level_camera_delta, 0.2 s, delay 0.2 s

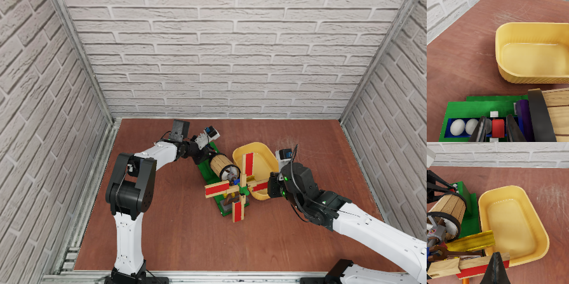R 200 705 435, -23 57 79, 97 12 20, 0. L -1 797 602, 74 58 34, 42 -1 -91, 21. Camera 901, 0 77 63, 100 0 0

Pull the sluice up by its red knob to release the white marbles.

R486474466512511523500 L500500500500500500499
